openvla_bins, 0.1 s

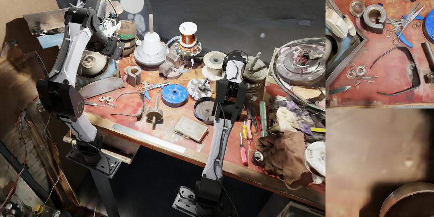R 286 -49 1318, 2 51 86, 100 6 -6, 30. L -195 -207 1057, 19 22 96, 90 34 -25, 92. Camera 999, 0 -64 -77

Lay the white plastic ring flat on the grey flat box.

128 130 130 128 128 128 86 128 128 128 128 128 128 255
